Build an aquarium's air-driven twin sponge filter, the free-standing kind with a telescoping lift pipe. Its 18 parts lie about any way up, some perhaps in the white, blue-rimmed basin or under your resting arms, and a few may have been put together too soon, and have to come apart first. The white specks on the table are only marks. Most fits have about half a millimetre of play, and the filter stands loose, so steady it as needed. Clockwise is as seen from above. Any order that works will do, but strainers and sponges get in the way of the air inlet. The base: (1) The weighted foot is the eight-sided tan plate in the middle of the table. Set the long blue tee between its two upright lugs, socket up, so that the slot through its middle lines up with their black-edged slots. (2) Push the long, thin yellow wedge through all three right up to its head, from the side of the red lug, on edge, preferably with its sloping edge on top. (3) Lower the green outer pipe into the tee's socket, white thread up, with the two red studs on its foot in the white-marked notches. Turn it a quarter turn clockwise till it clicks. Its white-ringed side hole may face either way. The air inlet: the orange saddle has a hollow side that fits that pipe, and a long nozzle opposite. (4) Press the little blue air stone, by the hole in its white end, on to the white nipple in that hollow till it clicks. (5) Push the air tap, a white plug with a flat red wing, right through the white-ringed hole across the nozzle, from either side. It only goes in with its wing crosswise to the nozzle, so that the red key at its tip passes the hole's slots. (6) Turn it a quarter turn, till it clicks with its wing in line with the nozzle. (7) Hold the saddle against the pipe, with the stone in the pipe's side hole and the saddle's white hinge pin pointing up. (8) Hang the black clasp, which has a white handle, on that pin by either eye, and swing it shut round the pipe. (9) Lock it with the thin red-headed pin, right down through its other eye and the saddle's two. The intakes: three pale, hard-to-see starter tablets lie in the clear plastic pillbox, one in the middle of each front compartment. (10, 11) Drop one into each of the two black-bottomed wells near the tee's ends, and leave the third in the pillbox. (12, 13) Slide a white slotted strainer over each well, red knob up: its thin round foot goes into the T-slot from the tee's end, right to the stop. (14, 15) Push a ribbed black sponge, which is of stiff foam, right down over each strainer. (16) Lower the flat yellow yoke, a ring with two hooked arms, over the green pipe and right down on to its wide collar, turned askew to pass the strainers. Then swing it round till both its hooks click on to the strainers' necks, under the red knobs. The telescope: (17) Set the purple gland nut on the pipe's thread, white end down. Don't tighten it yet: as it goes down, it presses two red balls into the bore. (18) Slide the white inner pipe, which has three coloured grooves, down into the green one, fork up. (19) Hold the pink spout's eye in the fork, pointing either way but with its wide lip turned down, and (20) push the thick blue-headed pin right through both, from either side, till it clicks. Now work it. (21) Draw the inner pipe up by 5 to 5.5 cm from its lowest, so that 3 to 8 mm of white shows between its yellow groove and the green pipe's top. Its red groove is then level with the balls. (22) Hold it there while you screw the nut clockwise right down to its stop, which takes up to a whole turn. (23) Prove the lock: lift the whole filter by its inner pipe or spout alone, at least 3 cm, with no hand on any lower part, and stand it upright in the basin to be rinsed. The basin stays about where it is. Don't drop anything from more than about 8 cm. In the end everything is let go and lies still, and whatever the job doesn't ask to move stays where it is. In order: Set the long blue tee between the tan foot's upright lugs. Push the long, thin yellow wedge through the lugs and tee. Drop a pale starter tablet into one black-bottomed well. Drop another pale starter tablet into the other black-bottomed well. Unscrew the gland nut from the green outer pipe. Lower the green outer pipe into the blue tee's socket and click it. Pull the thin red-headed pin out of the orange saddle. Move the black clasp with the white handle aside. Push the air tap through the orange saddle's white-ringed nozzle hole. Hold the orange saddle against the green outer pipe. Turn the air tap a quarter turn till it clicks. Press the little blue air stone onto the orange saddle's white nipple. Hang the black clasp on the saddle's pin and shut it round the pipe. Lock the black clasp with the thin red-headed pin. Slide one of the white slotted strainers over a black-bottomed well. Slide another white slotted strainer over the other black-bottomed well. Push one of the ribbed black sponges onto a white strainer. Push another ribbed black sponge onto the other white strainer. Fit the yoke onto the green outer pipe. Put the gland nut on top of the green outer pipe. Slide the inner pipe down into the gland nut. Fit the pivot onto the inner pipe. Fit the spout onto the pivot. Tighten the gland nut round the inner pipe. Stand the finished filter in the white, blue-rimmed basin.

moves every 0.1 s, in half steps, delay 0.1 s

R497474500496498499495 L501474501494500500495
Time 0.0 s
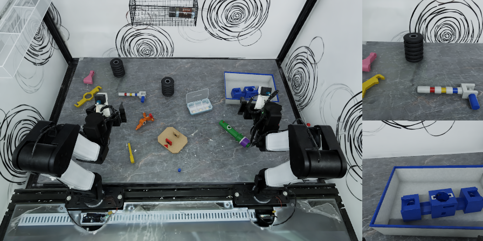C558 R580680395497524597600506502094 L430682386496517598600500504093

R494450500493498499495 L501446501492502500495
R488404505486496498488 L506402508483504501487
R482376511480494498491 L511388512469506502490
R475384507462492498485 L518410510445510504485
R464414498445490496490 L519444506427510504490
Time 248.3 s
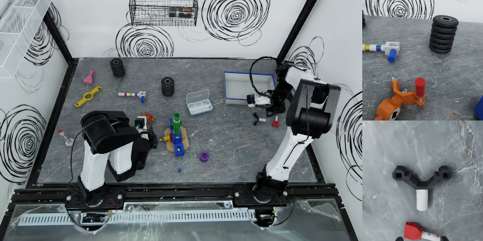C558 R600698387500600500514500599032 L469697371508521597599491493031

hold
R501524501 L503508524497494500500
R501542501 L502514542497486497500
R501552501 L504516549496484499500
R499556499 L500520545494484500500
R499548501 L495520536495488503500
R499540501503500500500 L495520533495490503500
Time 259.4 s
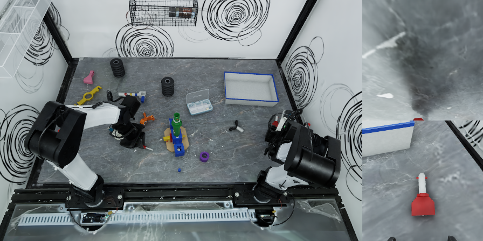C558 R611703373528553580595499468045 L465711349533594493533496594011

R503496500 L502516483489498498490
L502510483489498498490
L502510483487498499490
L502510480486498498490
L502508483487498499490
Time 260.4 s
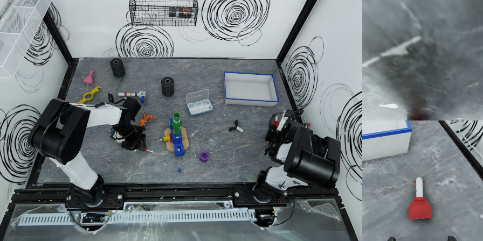C558 R611702373529553580595498468045 L466713347535593489532499595011

L496502499
L496502499
hold
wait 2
L499502499500502500516
L499502499500502500516
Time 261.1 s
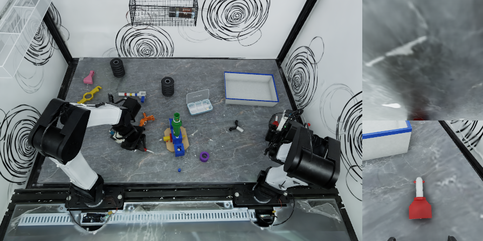C558 R611702373528553580595498468045 L465713347534593489531500595012

L499502499500502500513
L502498504
L503498505
L503498505
L493482499499500499500
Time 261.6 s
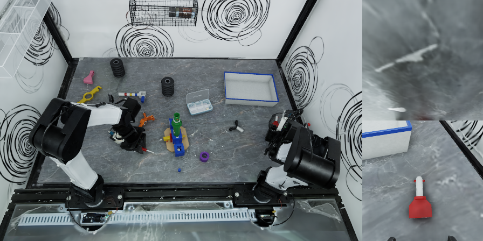C558 R611702373528553580595498468045 L465713346533594487532502595025

L483468492494498500500
L480442504499498499500
L479420524508498497500
L488422535522510490500
L489440530530522487500
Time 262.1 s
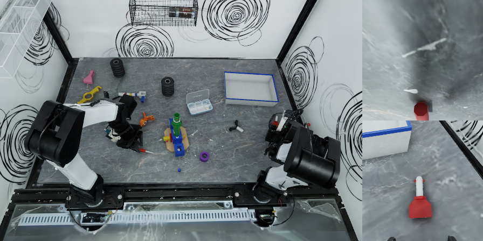C558 R611702373528553580595498468045 L461705348533594488532501595025

L490462520535532488500
L491472519538536488500
L493480520543540488500
L496482526546540488500
L499482531549542487500
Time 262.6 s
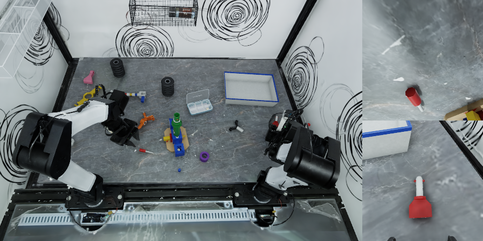C558 R611702373528553580595498468045 L458702349536593498550483585025

L501480535550542489500
L501480538552542490500
L499480540553540491500
L499480540555540493505
L501480541556540494505
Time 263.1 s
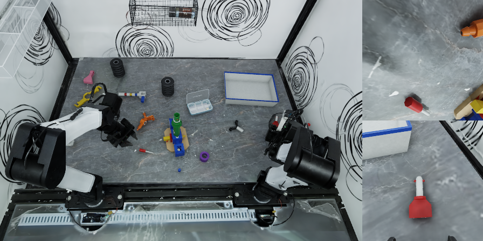C558 R611702373528553580595498468045 L456702351539591510567464565027

L502478542558542495500
L502478545558542495500
L502476545559540497500
L501476547559540500500
L502474545561540501500
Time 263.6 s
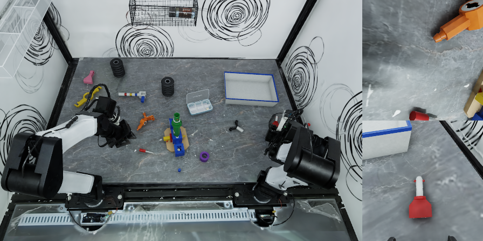C558 R611702373528553580595498468045 L454703354543588523579452537030

L503474548562540502500
L503472548563538505500
L501472550564538506500
L501470552566538508500
L501468552566538508500
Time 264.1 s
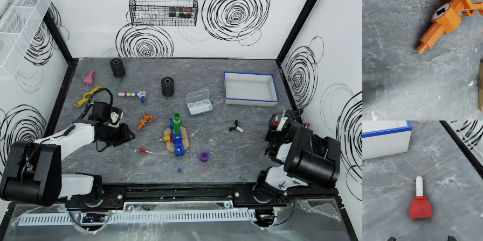C558 R611702373528553580595498468045 L453704357544583534586450510030

L501466552566538511500
L503464554567536512500
L503464554569536513500
L503464554570534515500
L502462555569534516500
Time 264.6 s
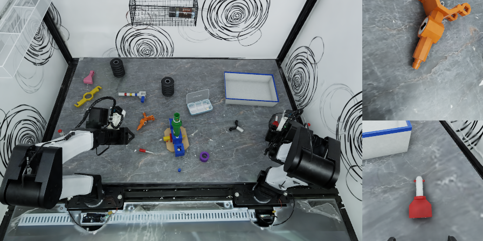C558 R611702373528553580595498468045 L451705360545576546589461477030

L503458556570534517500
L503460554568532518500
L504468547562530518500
L506474541555528517500
L511472539552526517500
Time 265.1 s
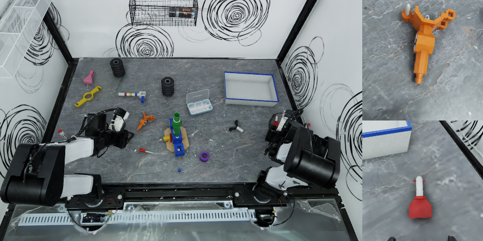C558 R611702373528553580595498468045 L450707363545569556587481454030

L511468539549522514500
L511468539546520512500
L508466536539514508500
L507464534531510504500
L507462531528506501500
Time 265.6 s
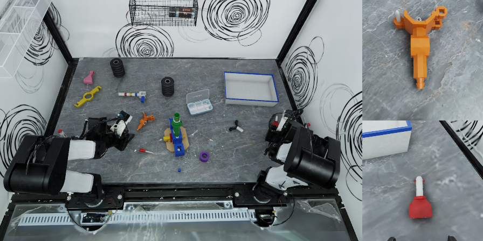C558 R611702373528553580595498468045 L451708365546565561583494444030

L507464528524504500500
L507466525521504497500
L506468524520504499500
L505470521518502498500
L505476518514502496500
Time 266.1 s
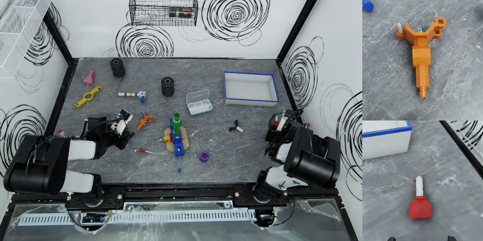C558 R611702373528553580595498468045 L451706367546562564582498443030

L505482512510502498500
L503488505505502497500
L504494501
L503496500
hold
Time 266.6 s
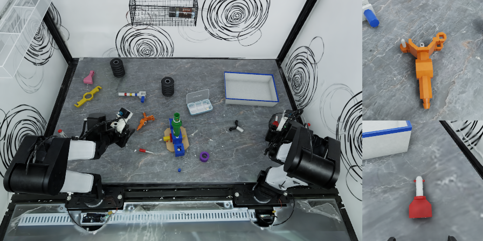C558 R611702373528553580595498468045 L451703369547558567581500442030

hold
hold
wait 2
R503508508 L504510504497498500500
R505516515 L510516509497496500500
R510526528500498500500 L519526517500492500500
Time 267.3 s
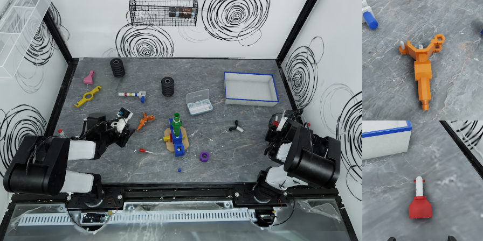C558 R611704373528554579595498468045 L453704369549558566581500441030

R513522536503496500500 L520530526500486500500
R516508542508496497500 L513524530503484500500
R513498539512496495500 L506514532506482500500
R507494534511494497500 L500506533507484501500
R504496528508494497500 L502506531507486501500
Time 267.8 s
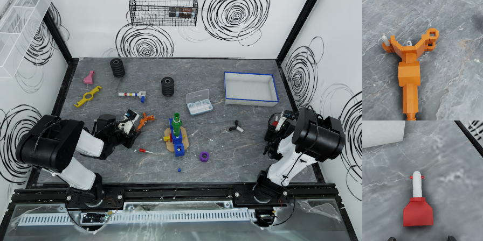C558 R613710376527556578595499468045 L457709371547559565582498443030

R501494525508494497500 L500506527506488500500
R501500523505496497500 L502506528504490501500
R500506518 L502504531507492501500
R501506520 L502504531507492501500
R502504515 L500504524504492501500
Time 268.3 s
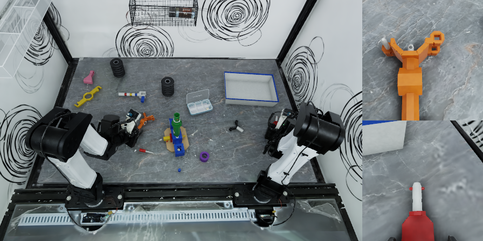C558 R614711380527554580595498469045 L458712373545559567584498445030

R501500511 L498500520504494501500
R499500507 L497500516503494503500
R497500506 L495500514501494501500
R497502506 L495502512
R497502506 L495502512
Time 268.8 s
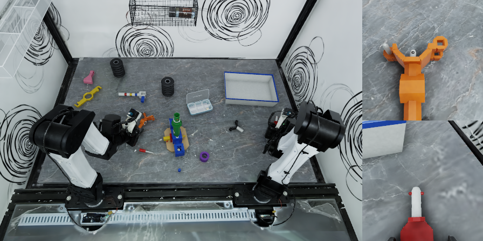C558 R615710380527553580595498469045 L459712375544558569584499446030

R497502506 L496502510
R497500503 L497502506
hold
hold
hold
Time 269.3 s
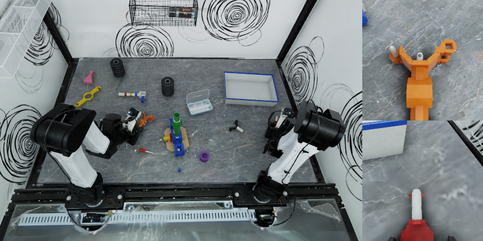C558 R615710381527553580595498469045 L458712376542558570586500448030

hold
hold
R499502499499500501471 L501500499500502500476
R499502499499500501471 L501500499500502500476
R499502499499500501484 L500500500500500500489
R499502499499500501490 L501500499500500500494
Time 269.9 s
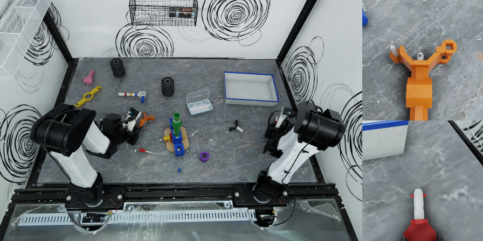C558 R615710381527553581595498469027 L458712376542558570586500448013

R499502499499500501491 L501500499500500500494
R500502500499500501490 L500500500500500500494
hold
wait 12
R495502490495500503490 L498500490493500502490
R492504485489500506490 L498502482487502502490
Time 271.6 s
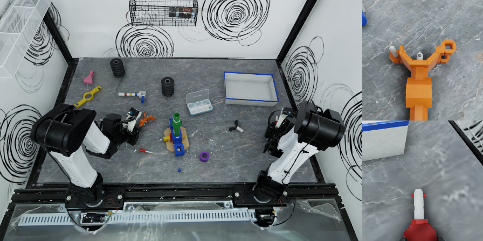C558 R615710381527553580595498470027 L458712376543558570585500448013

R489482485488498508490 L500480476483504501490
R489462488490496508490 L503460473482506500490
R476452494498494517490 L524440482481516494490
R464454498504492528490 L540440488477526487490
R463478496502492531490 L540466482472528489490
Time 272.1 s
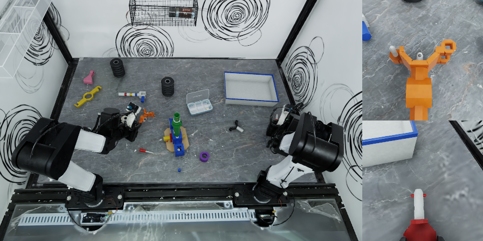C558 R612703380522557580596502472027 L460702376545559567584497446013

R450484493501494535490 L551478482471532487490
R440476498503494538490 L561478482472536486490
R449470503506496532490 L558478490478532486490
R438466503505496537490 L569480495476534484490
R428468500502496542490 L580488491474538482490
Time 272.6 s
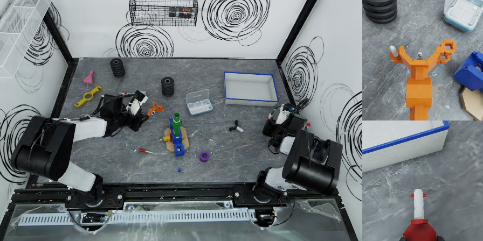C558 R601700377505560580594523477027 L470694379561561551573483434013

R442470502502496534490 L567492488476532484490
R439466505503498535490 L570492491475534483490
R434466505499498537490 L576492490474536482490
R441468506500498533490 L567492491476532484490
R440462508500498533490 L572494492478532483490
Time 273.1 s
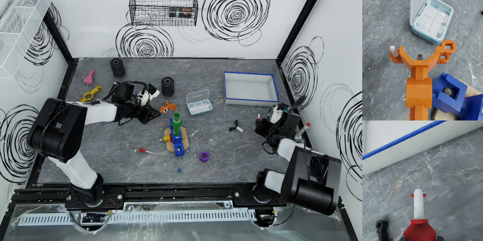C558 R586697376487561578588543480027 L484693383574560531557468425013

R435462506498498536490 L575496492475532483490
R442466507499498531490 L566498495478528486490
R438462509498500533490 L572500495476530484490
R434462508495500536490 L573502493474530482490
R438462509496500531490 L569502495475528483490
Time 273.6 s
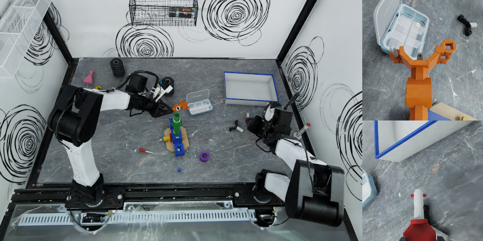C558 R573694374473562574579558480027 L497694387582556513543455422013

R440460510496500531490 L572510492474528482490
R437460511495500533490 L573514490471528482490
R436462512495500533490 L570514493472526483490
R428460511491498535490 L546508485477520487490
R423460511488498537490 L520498475481514491490
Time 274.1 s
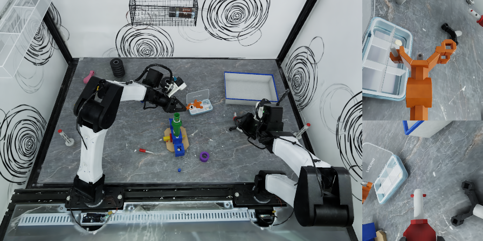C558 R560691373459561567567570477027 L511698390587550496528444422013

R434464513489500530490 L506490476485508492490
R431466511486500530490 L505490480488506495490
R426468511482500532490 L502492483491506495490
R437470513486500528490 L503492484491506495490
R431470514482498529490 L502494486493504496490
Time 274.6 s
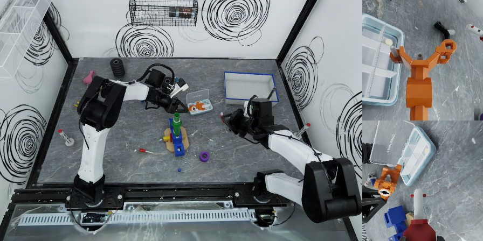C558 R547688372446561558556577470027 L512697389587548493526441423013

R426468514479498532490 L502496491496504499490
R434468513483498528490 L501498496
R434470513480498528490
R436472515479498527490
R440474516481498524490 L500506497
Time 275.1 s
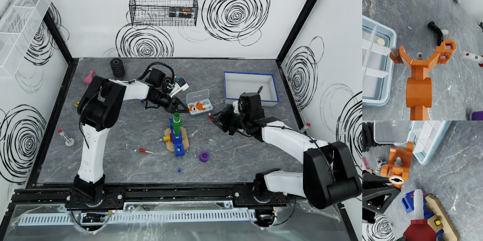C558 R533686371435561545544579457027 L512696387588547490524439425013

R446478519480498522490 L499506499
R454482518481498521490 L500506500
R457484521483498519490 L500504500
R463486518488498516490 L500504500
R473488521495500512490
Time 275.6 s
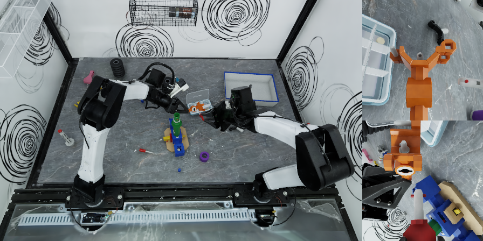C558 R525686372428560535537575445027 L512697387588547489524439425013

R480490525500500508490
R486490530505502507490
R486490533509500505490
R488490537512502505490
R489488536512502505490
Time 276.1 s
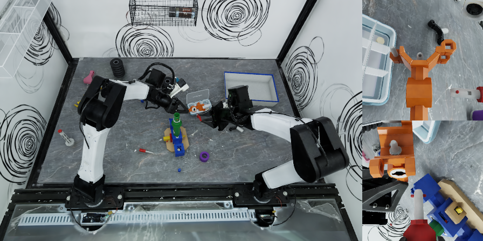C558 R524688373427561532536573442027 L512697387588547489524439425013

R490484532512502505490
R490480529512502505490
R492480527512500505490
R492480527512500505490
R493482526512500505490
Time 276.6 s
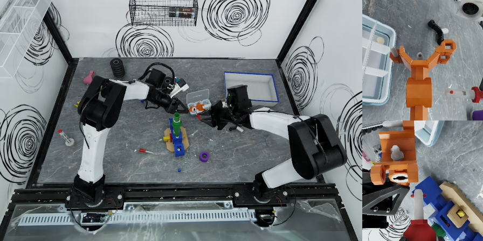C558 R523688374427560532535573442027 L512697387588547489524439425013

R494484522510500504490
R495488514509500502490
R498494509
hold
hold
